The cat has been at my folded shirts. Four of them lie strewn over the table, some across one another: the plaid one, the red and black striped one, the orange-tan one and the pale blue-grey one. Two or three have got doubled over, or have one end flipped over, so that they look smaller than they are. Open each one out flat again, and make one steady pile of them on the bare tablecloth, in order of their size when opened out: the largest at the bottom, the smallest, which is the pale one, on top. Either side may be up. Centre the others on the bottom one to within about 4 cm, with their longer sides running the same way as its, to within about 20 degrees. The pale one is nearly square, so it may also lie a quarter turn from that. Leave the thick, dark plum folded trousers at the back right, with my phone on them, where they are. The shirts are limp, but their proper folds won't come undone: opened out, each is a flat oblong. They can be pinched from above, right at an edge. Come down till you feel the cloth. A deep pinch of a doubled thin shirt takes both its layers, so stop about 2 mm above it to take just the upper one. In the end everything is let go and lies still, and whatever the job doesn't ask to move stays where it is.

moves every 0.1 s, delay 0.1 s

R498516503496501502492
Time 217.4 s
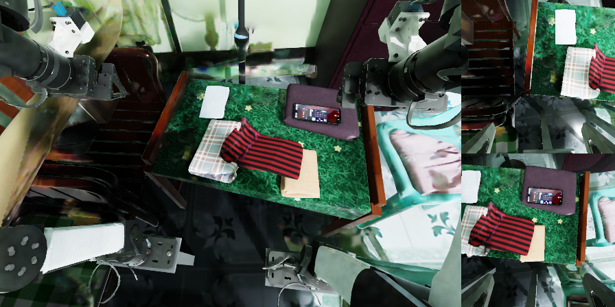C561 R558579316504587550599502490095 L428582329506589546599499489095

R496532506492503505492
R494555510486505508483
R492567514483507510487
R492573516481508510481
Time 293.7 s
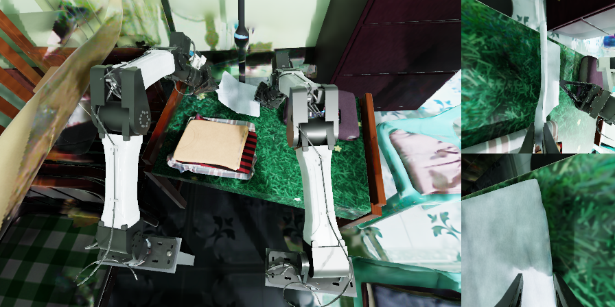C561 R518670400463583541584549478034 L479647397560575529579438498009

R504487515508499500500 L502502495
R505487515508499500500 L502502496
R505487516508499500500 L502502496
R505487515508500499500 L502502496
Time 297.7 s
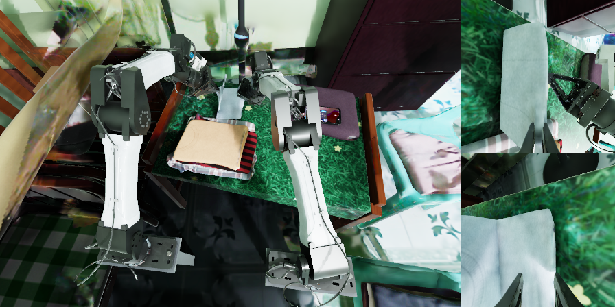C561 R502668405464579549584550481034 L479648396560575527578438499009

hold
R502505498
R504510497500499499500
R504515497
R504518496
R502516497
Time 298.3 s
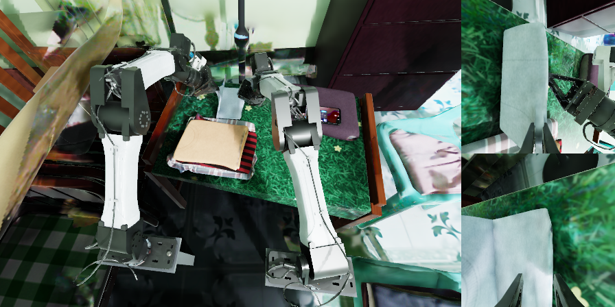C561 R503669405464579550584550481034 L479648396560575528578438498009

R501516497
R501515496
R501515496
R501513496499498499489
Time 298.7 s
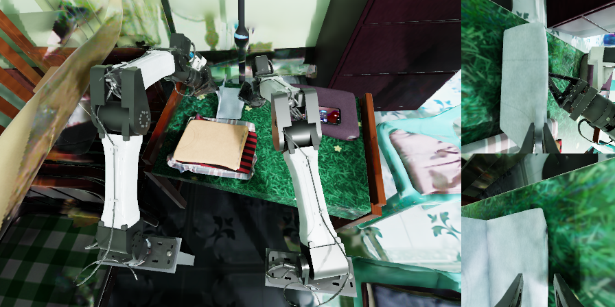C561 R503672405464579550584550481034 L479648396560575528578438498009

R501513496498498499489
R501513495498498499489
R501511496498498499495
R500511496498498499492
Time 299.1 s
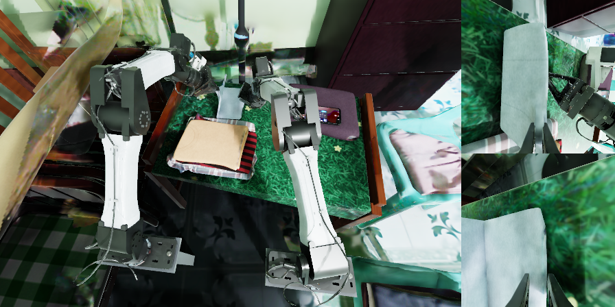C561 R504673405464579550584551481019 L479648396560575528578438498009

R500511495498498498495
R500511495498498498493
R500510495
R499510495
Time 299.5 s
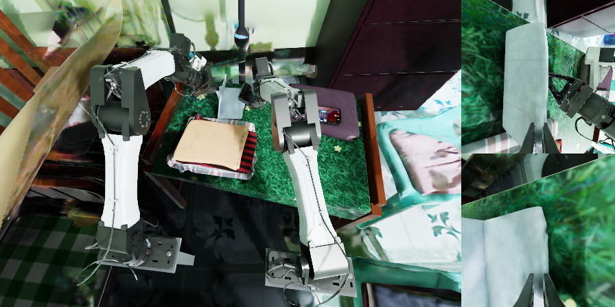C561 R504673405464579550584550481011 L479648396560575528578438498009

R499510495
R499510495498498499490
R499510495498498499490
R499509495498499499491
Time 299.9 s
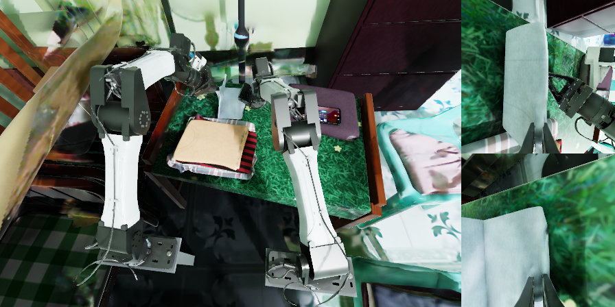C561 R504673406464579550585550482010 L479648396560575528578438498009

R500509496498499499491
R500509495498499499491
R500509495
R500509495
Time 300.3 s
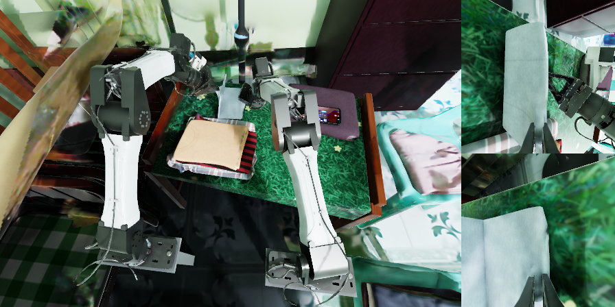C561 R504673406464579550585550483010 L479648396560575528578438498009

R501509495
R501509495
R501509495
R504497496 L497499500501501498492
R507485497499500500491 L493497500501501497492
R512469495 L487495499502503494492
R518453493 L481494498503503492492
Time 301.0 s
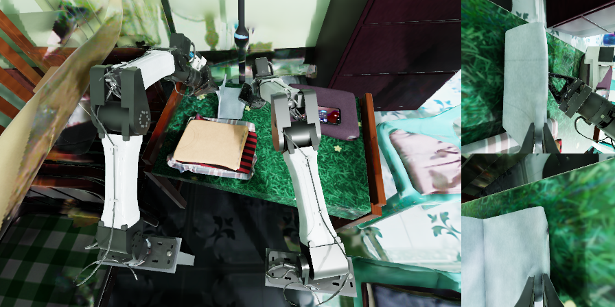C561 R504673406464579550585550484010 L479647396561574528578437498009

R522437488 L476493495503504490492
R522422486 L476493493504505489492
R516410483502501502491 L476490488506506489492
R510406479502502503491 L475487484506506490492
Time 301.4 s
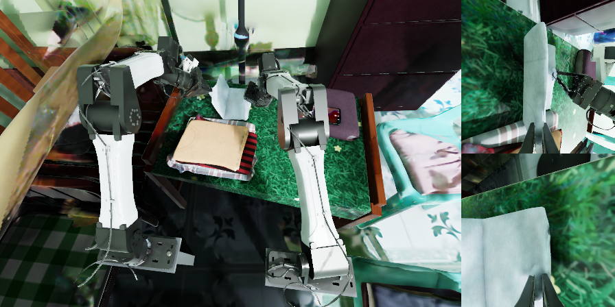C561 R510667402466582546587546482010 L472646393567569526572431496009

R502411466502502504491 L475481472505505492492
R497418457503503504491 L477476464505504493492
R490430445503504504491 L479477453504504495492
R484438442505505504491 L478478450504503496492
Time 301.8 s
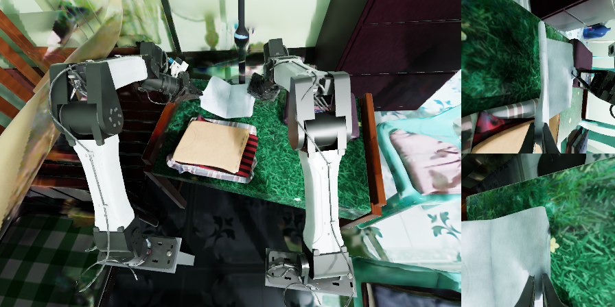C561 R512651390466583544587545481010 L465641382573564524567426491009

R479448440507505503491 L476487447504503498492
R475457438507505503491 L473497445503502499492
R475469438506505504491 L474508446502502499492
R476478439506505504491 L475515447502502499492
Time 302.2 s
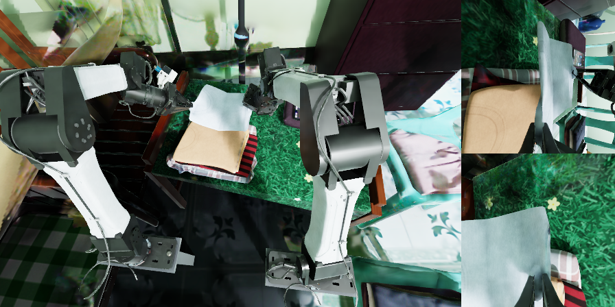C561 R507644365469583545587544478010 L458635360575562522565425488009

R479491447506505505491 L479525454503501498492
R481501454506504505491 L482533461503501498492
R487509473506503505491 L487539478504500498492
R492512488506503505491 L490541493505500498492
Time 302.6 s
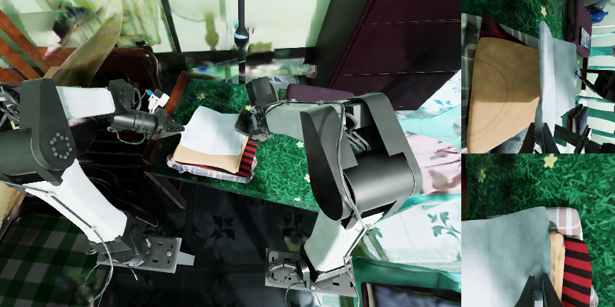C561 R502650349470584545587544477010 L454643344575563519565425489009

R496511500507503505491 L492540505506500498492
R498516504506502505491 L492543508505499498492
R498513502504502504491 L493536506502499497492
R498505501503501504491 L494527504502498497492
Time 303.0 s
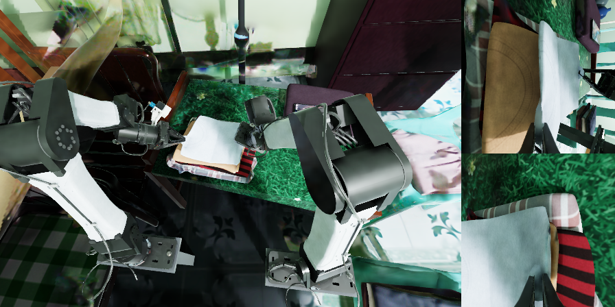C561 R502659347469582549586546477009 L452653343575562521566426484009

R498498499502501503491 L497518502500498497492
R499498497 L498514499498498497492
R499497495 L499513497497498497492
R499498494 L499513496496498496492
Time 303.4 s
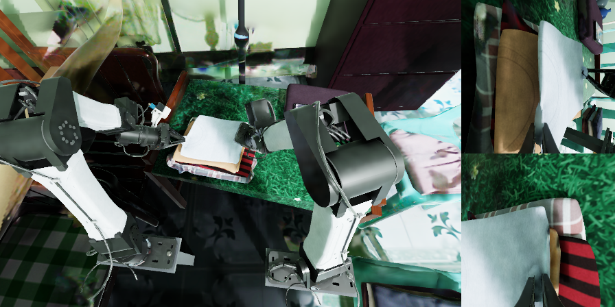C561 R502660349469580552585548479009 L451655345575562523566427481009

R500498493 L499513496496498496492
R500498493 L499513496495498496492
R500498493 L499511496496498497492
R500497493 L500507496497499498492
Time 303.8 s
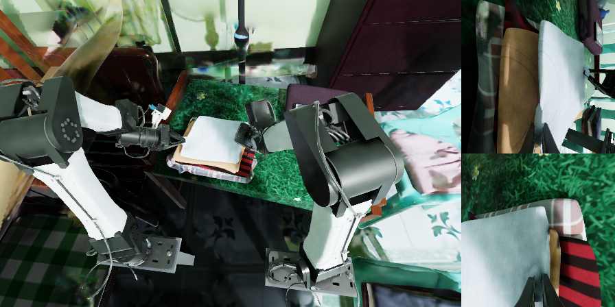C561 R501660349468579552585548479009 L451657345576561523565426482009

R500497493 L500503496497499499492
R500497495 L500502497497499499492
R499497497 L500501498
R499498498
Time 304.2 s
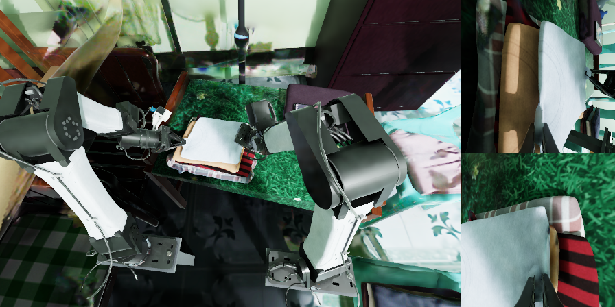C561 R502659348468579552585548478009 L451658344577560523564425482009

R499498499
R499498499
R499498500
R498499501
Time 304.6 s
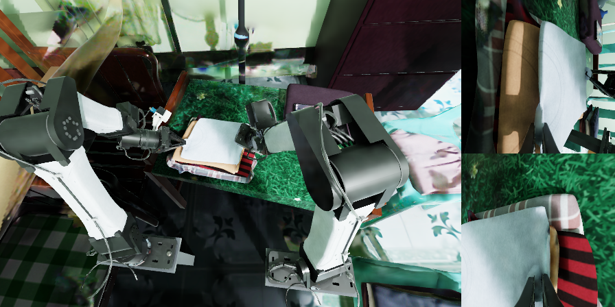C561 R502659347468580551585548477009 L451659344577560522564425483009

hold
hold
hold
R499499500500500501514 L498500501500500500514
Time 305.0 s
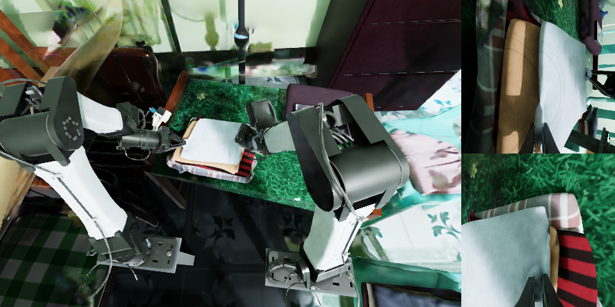C561 R502659347468580551584548477009 L451659344577560522564424485009

R500499500501500501506 L498499501500500500506
R501498501501500500513 L498499501501501501513
R505498502502500498506 L501498499501503501506
R509490503502500498512 L499491498501504501513
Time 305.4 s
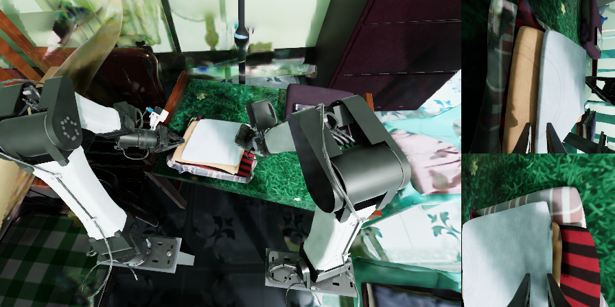C561 R501659346465580549583551476023 L449658345576560525564424488023

R514483503503500497507 L495484499501504501508
R522469501503500495507 L486471500502504505507
R529455504504500494500 L479459500504505509500
R539441505505499488500 L470447501507506521500
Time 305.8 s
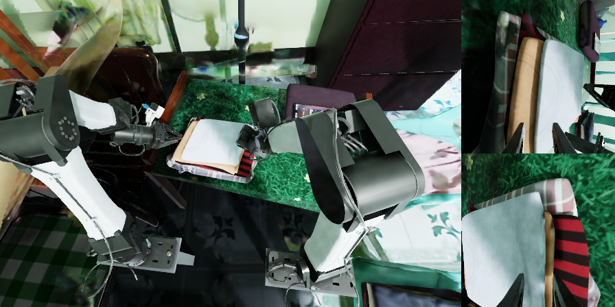C561 R504656342466583545583549473032 L445654348575561526565424489032

R544434506505498484500 L464442501509506531500
R547436505504497480500 L462446498509507539500
R549443501502497477500 L460454495507506543500
R541461500500497479500 L468472491503506536500
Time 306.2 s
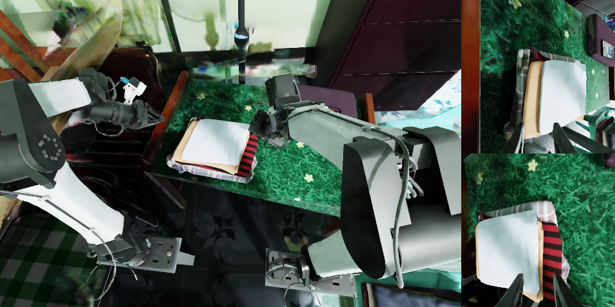C561 R516635341475586545588539473033 L432633354553577535585450482033

R532473501500497482500 L477484489501506528500
R522483504502497487500 L488495487498506518500
R516486509505498490500 L496498488498507512500
R512485515508498493500 L500495492500507509500
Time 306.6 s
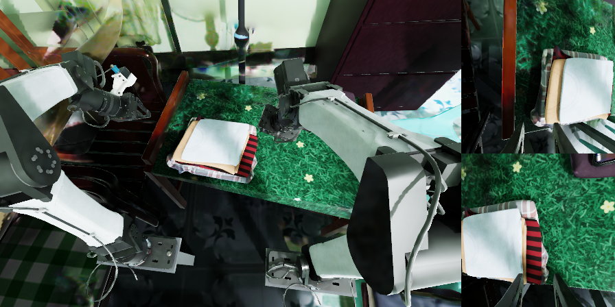C561 R521633337483591538592529472033 L425631352538586535592466483033

R510483519510499494500 L503493494502507507500
R510482521511499494500 L504492495502507506500
R510482521511499495500 L504491496502507505500
R508482520510499496500 L504492496502507504500
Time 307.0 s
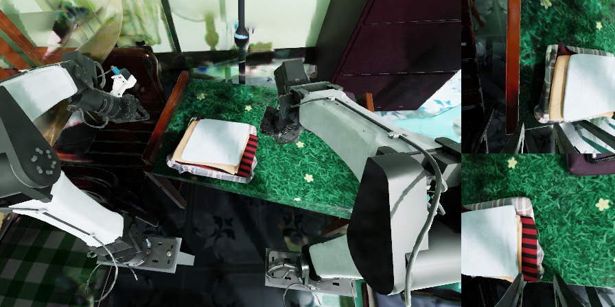C561 R523633336485591538593526473033 L424631351535587534594469482033

R504485517509499497500 L504494498502505503500
R501491511506499498500 L502497498501503502500
R500497505
hold
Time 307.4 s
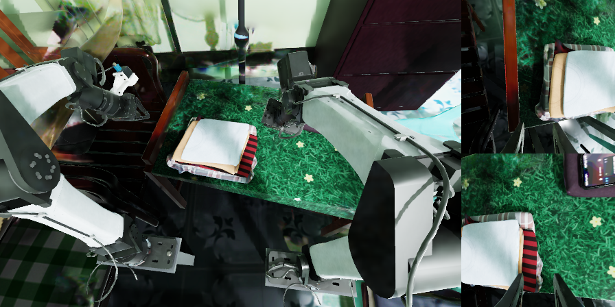C561 R525628341488588545594525476033 L425629351534588534593473477033

R498501499
R498502499
R499502499
R500502499
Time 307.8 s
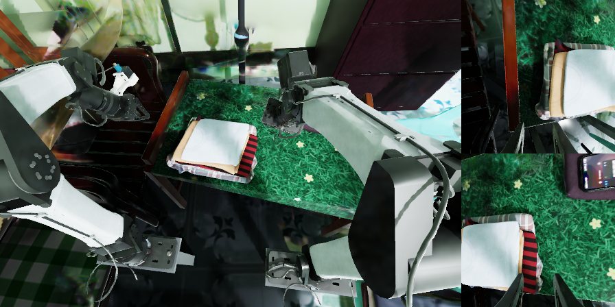C561 R525628341488588546594525476033 L425629351534588533593473476033

R500502499
R499502499
R499502499
R499502499
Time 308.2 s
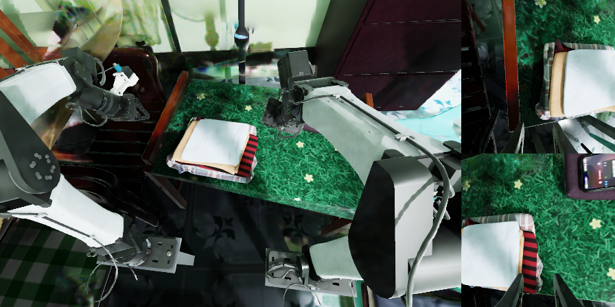C561 R525628341488588546594525476033 L425629351534588533593473476033

hold
hold
hold
hold
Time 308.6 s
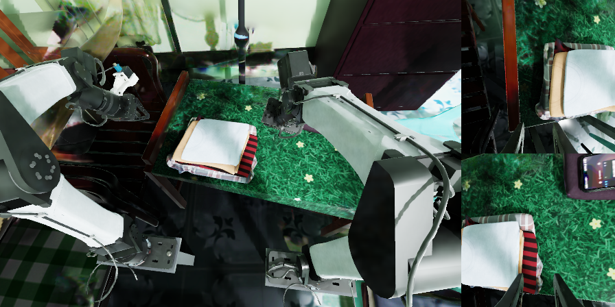C561 R525628341488588546594525476033 L425629351534588533593473476033

hold
hold
hold
hold
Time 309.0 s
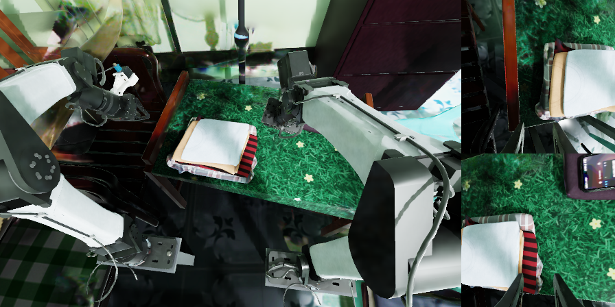C561 R525628341488588546594525476033 L425629351534588533593473477033

done
